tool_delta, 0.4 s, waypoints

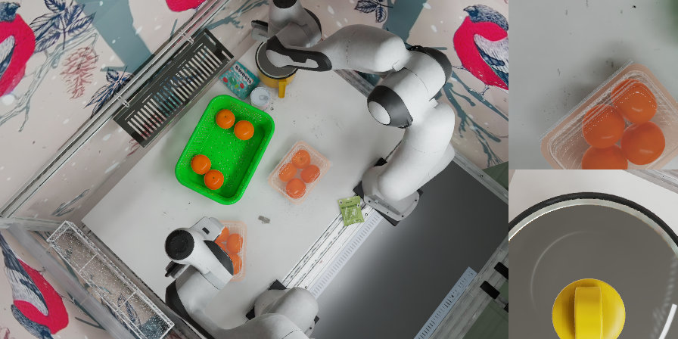R 97 1317 686, 1 100 -2, 94 -2 -33, 42. L -157 1218 -11, 3 100 -4, 68 1 74, 78. Camera 1523, 1 98 19, 100 -1 0

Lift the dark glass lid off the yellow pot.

R508497556502501498499
